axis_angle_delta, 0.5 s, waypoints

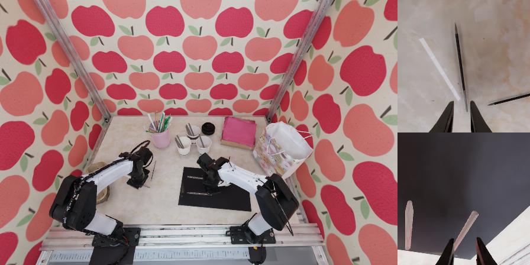R 190 -110 46, -5 16 -99, -97 -25 1, 25. L 233 234 36, 2 9 -100, 91 -42 -2, 19. Camera -114 -48 890, 63 -2 -78, -1 -100 1

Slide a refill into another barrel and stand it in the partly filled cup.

right position: 0.0 0.0 0.0; gripper: 2.5
left position: 0.0 0.3 0.6; rotation: 0.11 -0.25 0.96 4.8; gripper: 2.0
